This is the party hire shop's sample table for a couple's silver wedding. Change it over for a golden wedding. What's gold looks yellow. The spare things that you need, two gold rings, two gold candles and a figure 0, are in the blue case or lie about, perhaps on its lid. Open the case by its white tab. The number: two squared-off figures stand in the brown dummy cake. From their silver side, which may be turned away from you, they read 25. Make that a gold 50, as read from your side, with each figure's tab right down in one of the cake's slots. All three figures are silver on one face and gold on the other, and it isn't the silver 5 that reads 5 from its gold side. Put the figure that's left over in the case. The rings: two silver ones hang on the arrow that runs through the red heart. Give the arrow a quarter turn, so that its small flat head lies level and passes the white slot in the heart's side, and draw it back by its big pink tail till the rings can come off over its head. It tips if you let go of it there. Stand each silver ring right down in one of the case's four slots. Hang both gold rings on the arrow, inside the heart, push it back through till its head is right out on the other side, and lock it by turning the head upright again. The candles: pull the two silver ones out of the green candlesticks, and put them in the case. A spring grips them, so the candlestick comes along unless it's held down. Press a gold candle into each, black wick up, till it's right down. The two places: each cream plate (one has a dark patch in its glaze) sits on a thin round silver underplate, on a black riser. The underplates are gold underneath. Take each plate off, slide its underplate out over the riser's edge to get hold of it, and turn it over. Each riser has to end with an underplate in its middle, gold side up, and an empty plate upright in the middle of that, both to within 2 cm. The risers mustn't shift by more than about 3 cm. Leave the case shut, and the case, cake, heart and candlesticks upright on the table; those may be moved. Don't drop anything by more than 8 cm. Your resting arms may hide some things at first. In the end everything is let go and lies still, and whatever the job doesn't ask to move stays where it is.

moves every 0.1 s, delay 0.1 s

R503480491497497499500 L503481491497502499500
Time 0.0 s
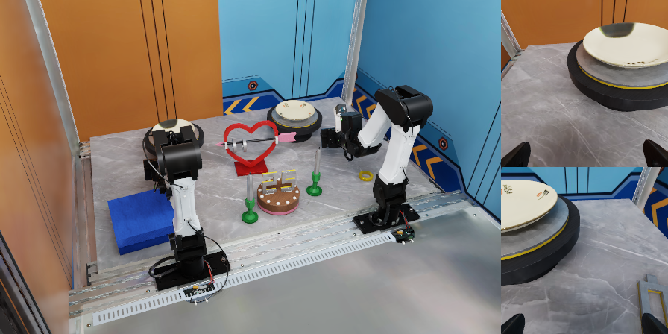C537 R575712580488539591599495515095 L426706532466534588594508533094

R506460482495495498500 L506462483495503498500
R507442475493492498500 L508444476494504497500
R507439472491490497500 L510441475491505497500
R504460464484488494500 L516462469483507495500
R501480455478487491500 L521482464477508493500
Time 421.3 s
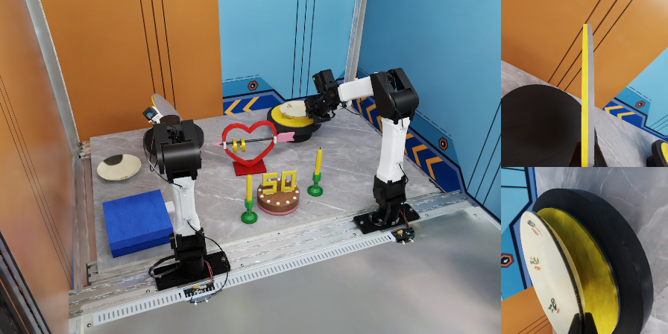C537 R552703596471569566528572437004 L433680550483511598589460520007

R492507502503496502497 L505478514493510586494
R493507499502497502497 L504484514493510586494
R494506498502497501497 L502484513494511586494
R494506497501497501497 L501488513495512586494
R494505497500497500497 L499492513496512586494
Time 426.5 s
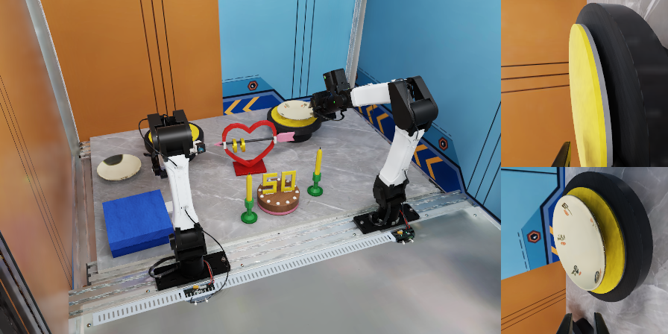C537 R553686584461555574524584451018 L432706561494532595504595468027

R513465493510504504500 L501516487462499497500
R512473495508504503500 L502510486461499498500
R511479498507504502500 L502505481468499499500
R511483499506504501500 L504501476475499500500
R510486500505504501500 L505499470482500500500
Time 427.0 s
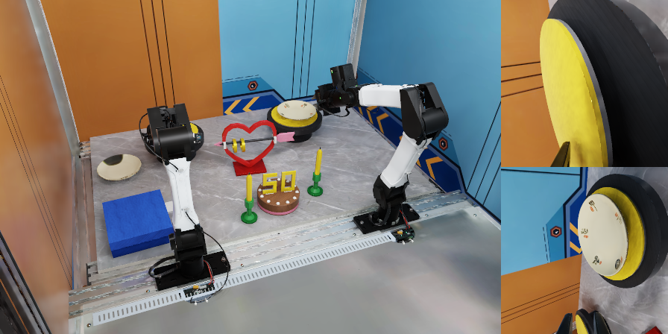C537 R554678582459549577522587456018 L431707560495563578506578437028

R510487501505504501500 L504492473488500501500
R509487501505504501500 L504486469492500501500
R509487502505504501500 L505481465495500502500
R509486502505504502500 L486493460497496502500
R509486502506504502500 L466511457497492501500
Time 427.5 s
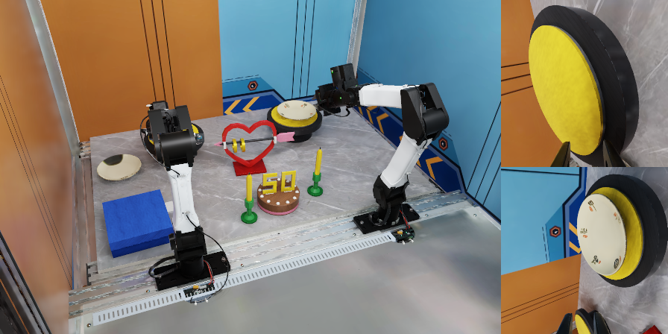C537 R554679581460550577522587455018 L432702552494566575505575434028

R509486502506504502500 L449527458496488500500
R509486502506504502500 L445531462498488500500
R509484503506504502500 L447526468501489501500
R508484503506504502500 L447526471502490501500
R508485504506504502500 L452527474501492501500
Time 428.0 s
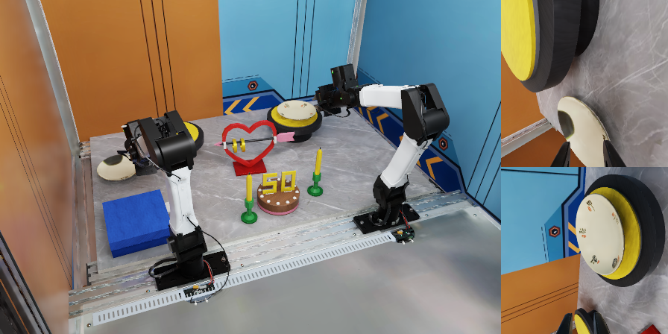C537 R554678581459549577522587456018 L407713535479567571519574435028

R507488504505504501500 L458524477501493501500
R507488504505504501500 L471517485501496501500
R507488504505504501500 L481512490501498500500
R508488504505504501500 L493507496
R508488504505504501500 L500505498
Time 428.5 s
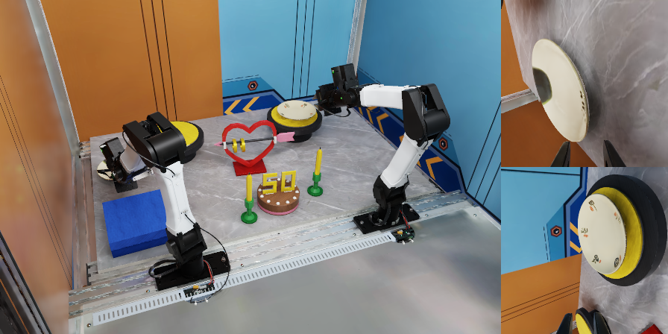C537 R554678581459549577522587456018 L393720529471565570524576439028

R507488504505504501500 L505505498
R507488504505504501500 L505506498498502498500
R507488504505504501500 L505507497497501498500
R507488504505504501500 L505507497497501498500
R507488504505504501500 L505507497497501498500
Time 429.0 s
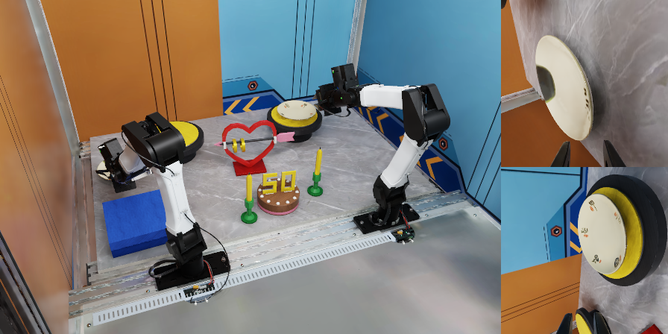C537 R555678581460549577522587456018 L392719529471564571523577440028

R507489504504504501500 L505507497497501498500
R505493504503503501500 L505507496497501498500
R504497503 L505508496497501497500
R503499503 L505508496497501497500
R503499502 L505507497497501497500
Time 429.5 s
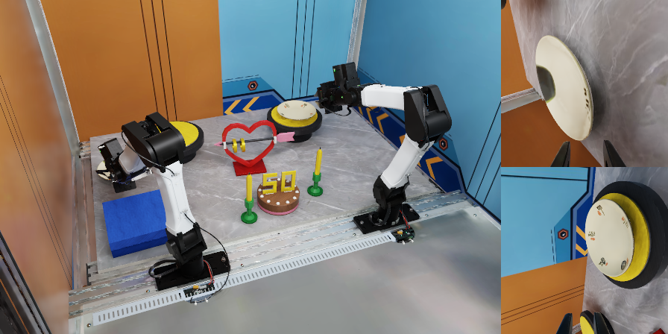C537 R555675581461546580521589459018 L392719529471564571522577440028

R502500502 L505507497497500497500
R502500502 L505507496497500497500
R503500502 L505507496497500497500
R503500502 L505507496497500497500
R503500502 L505507496497500497500
R502500502 L505507496497500497500
R502500502 L504507497497500498500
R502500502 L504506497
R502500502 L503504498
R502500502 L502503499
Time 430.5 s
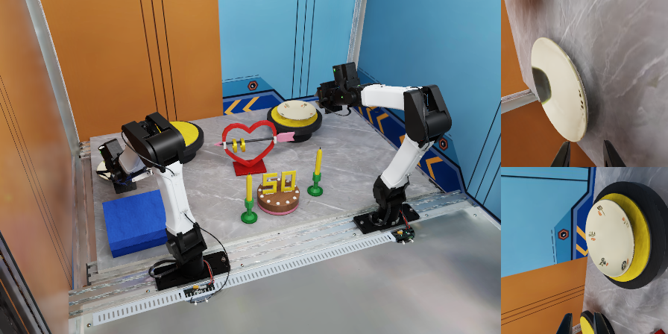C537 R555675581461546580521589459018 L393720528472566570523575438028

R502500501 L501502500
hold
hold
L499504506
L497507512499500499500
L496505512
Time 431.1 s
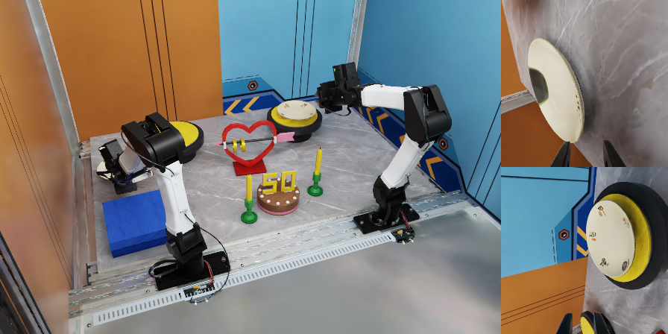C537 R556675582461546580521589459018 L394723528473567569524574437028

L493500515
L491496515
L491495513
L491497512
L490495512502498501500
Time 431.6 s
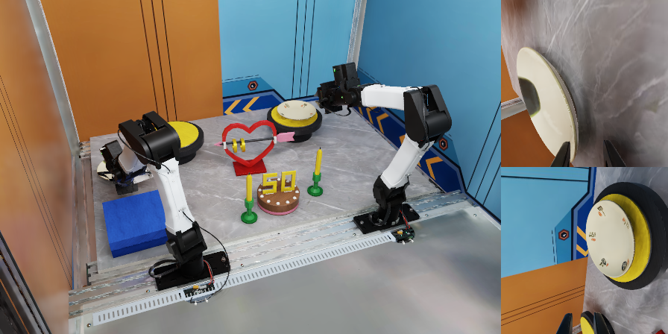C537 R556675582461546580520589459018 L393726532475569568524573436028

L490495514502498502500
L490495514502498502500
L491496513502498502500
L490496513502498502500
L491496511502498502500
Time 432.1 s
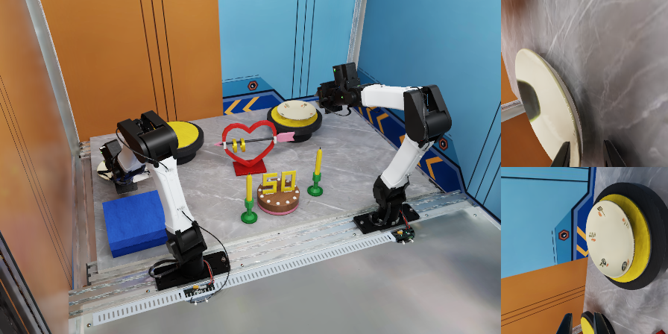C537 R556675582461546580520589459018 L392726535475569568524573436028

L493495508502498501500
L494496506501498501500
L494496505
L495496505
L495496505
L495496505
L495496505
L495495505
L495496505
L496496504
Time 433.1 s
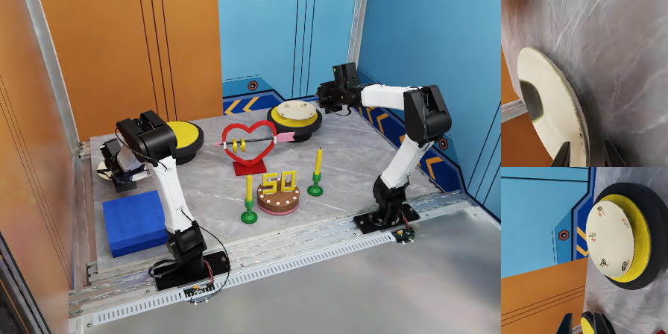C537 R556675582461546580520589459018 L391726536474568569524573436028

L496497503
L496497503
L496497503
L497497503
L496496503
L496496503
L496496503
L496496503
L496496503
L497497502
hold
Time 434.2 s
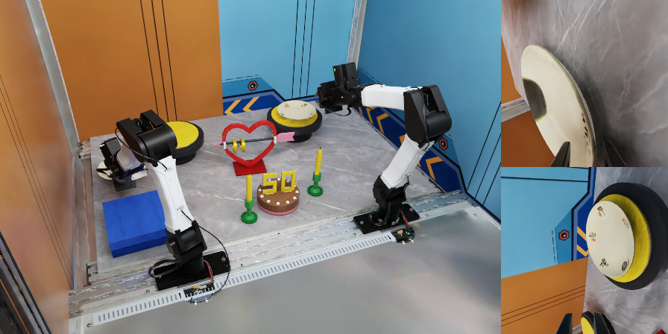C537 R556675582461546580520589459018 L390725537473567569524574437028

hold
hold
L500500500500499500472
L500500500500499500472
L500500501501500500490
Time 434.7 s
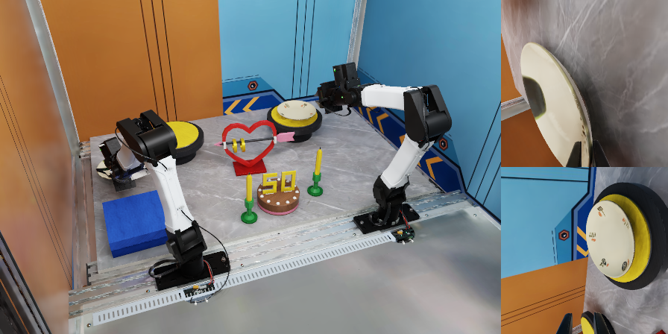C537 R556675582461546580520589459018 L390726536473569568525573436004

L500497502
L500497502
L500496502
L500484502
L500471502
L505453504
L510437507502502502497
L516420514505504503497
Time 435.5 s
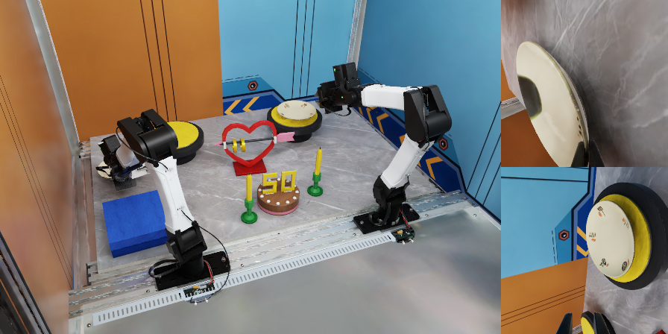C537 R556675582461546580520589459018 L392722535475572564528569433004

L519411520507505504497
L527416522506506503497
L534424521505507502497
L545445524503509501497
L552461526503510501497
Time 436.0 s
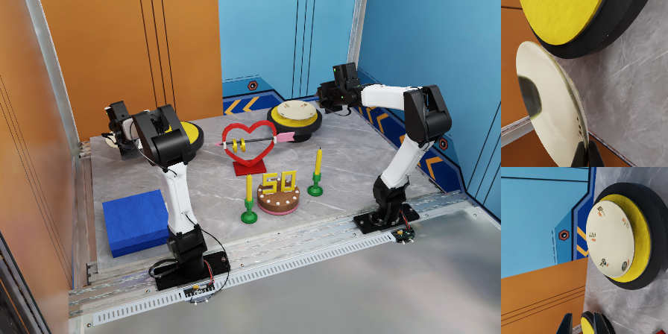C537 R556675582461546580520589459018 L404697545481570569520571433004

L555478529504510502497
L554488532505510502497
L550486535507509502497
L547485539508509502497
L529488533509505502497
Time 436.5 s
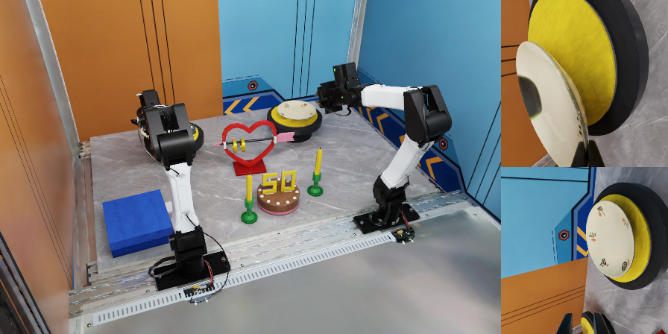C537 R556675582461546580520589459018 L430699555494574567509568427004

L512489525510502503497
L498494517510499503497
L491500513510498503497
L493507511509499502497
L494510509508499502497
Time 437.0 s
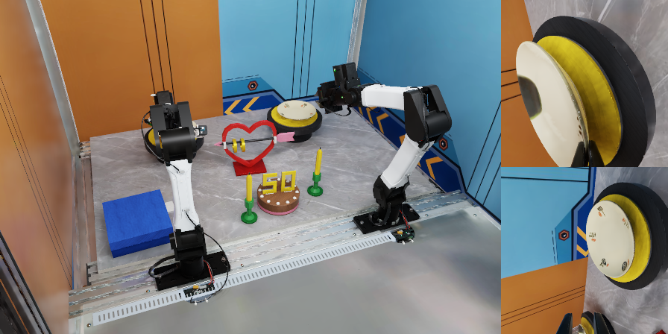C537 R556675582461546580520589459018 L435704559496572569507569428004

L494503509508499502497
L495503506506499502497
L495501504505499501497
L496501503504500501497
L496501502503500501497
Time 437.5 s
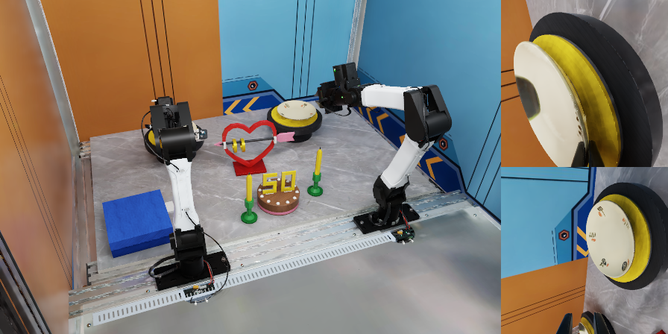C537 R556675582461546580520589459018 L434705561495569572506572431004

L496501502503500501497
L496501501
L497500501
L497501501
L497501501
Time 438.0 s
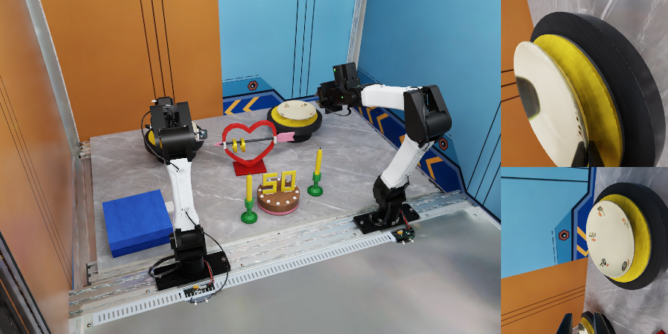C537 R556675582461546580520589459018 L434705561495569573506573432004

L496501501
L497501501
L497500501
L497500501
L497501501
L497500501
L497501501
L497501501
L497501501
L497500501
L497501501
L497501500
L497501500
L497501500
L497500500
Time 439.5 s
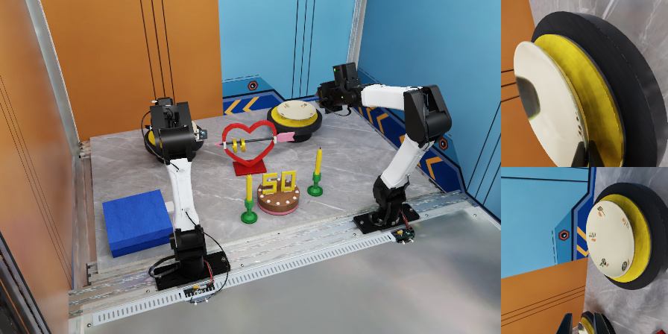C537 R556675582461546580520589459018 L434705561494568573506574432004

L497500500
L497500500
L497501500
L497495499
L496489499
L492490499
L488491498
L489496499
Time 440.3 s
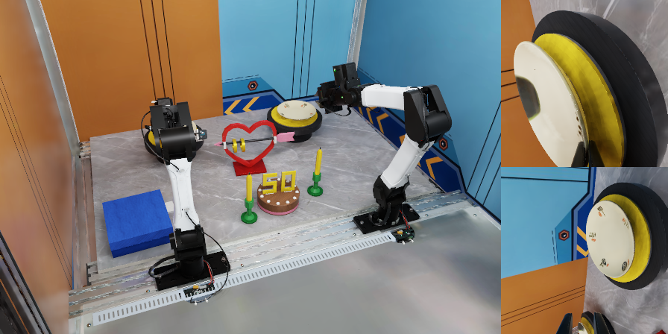C537 R556675582461546580520589459018 L433705561495568573507574433004

L492501500
L496501501
L497500501
L498501500
L498500500
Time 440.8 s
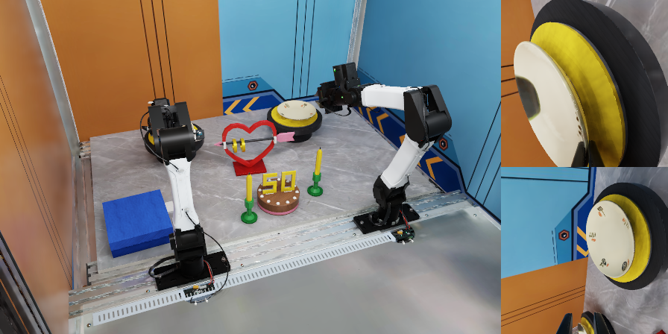C537 R556675582461546580520589459018 L432705561494567574507574433004

L498500500500501501515
L498500500500501501515
L498501500500501501512
hold
hold
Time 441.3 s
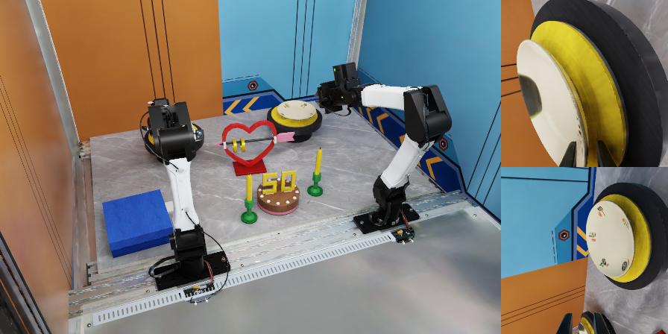C537 R556675582461546580520589459018 L431705561494567574507574433018

hold
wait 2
L501491489502500501500
L502481480503500501500
L503468474506499502500
L503455473508499503500
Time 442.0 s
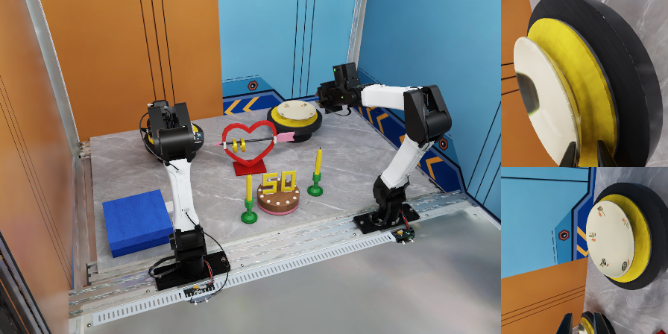C537 R556675582461546580520589459018 L431704557493566575506575434018

L504449476511499503500
L503449477511499503500
L503452478510499503500
L503452479510499503500
L504467484507500502500
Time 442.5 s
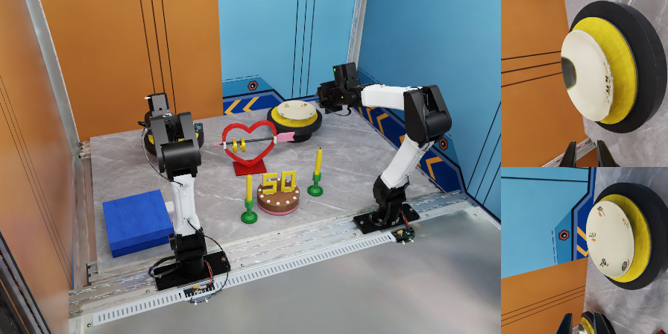C537 R556675582461546580520589459018 L432684550489553584503584447018

L503483488503500501500
L503496492
L503501493
L502500494
L502499494
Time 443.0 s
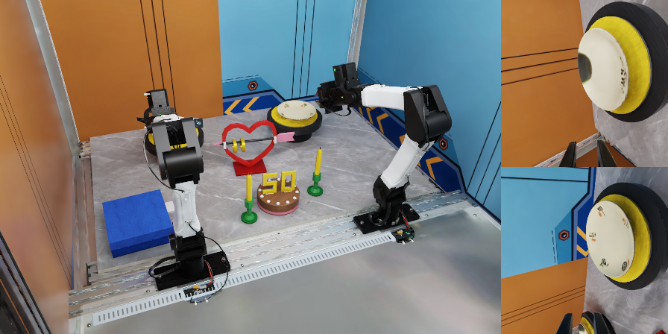C537 R556675582461546580520589459018 L432680548488551585502586449018

L502498494
L502498495
L502498495
L502498495
L502498495
L502498495
L502498495
L502497496
L501495497
L501496498
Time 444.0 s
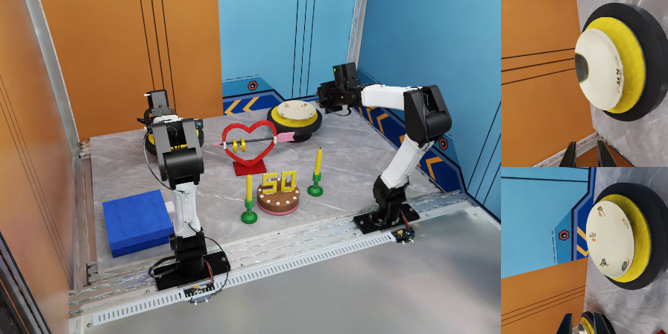C537 R556675582461546580520589459018 L432681547489552585503586448018

L501497499
L501497499
L501497499
L501497499
L501496499
L501496499
L501497500
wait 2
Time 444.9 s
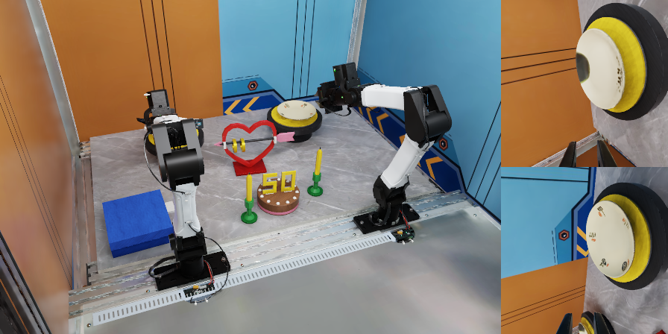C537 R556675582461546580520589459018 L432680547488551585503586449018

hold
hold
hold
hold
hold
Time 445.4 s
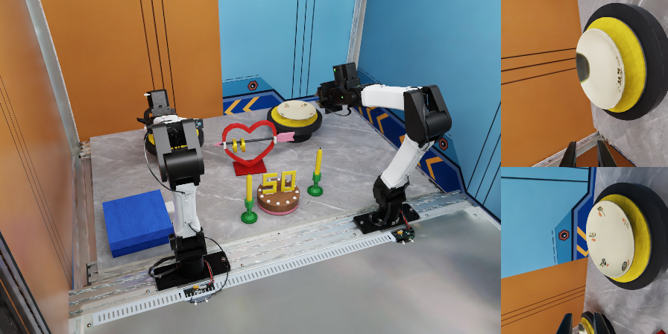C537 R556675582461546580520589459018 L432680547488551585503586449018

hold
hold
hold
hold
hold
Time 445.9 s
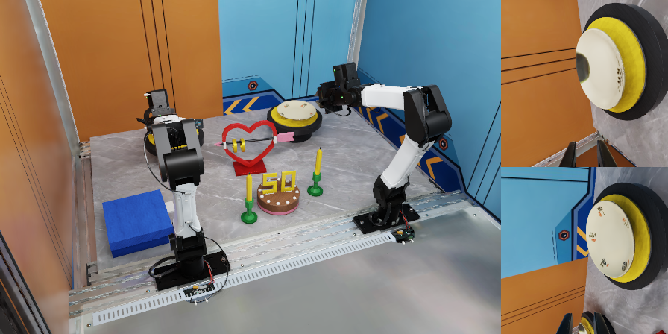C537 R556675582461546580520589459018 L432680547488551585503586449018

done
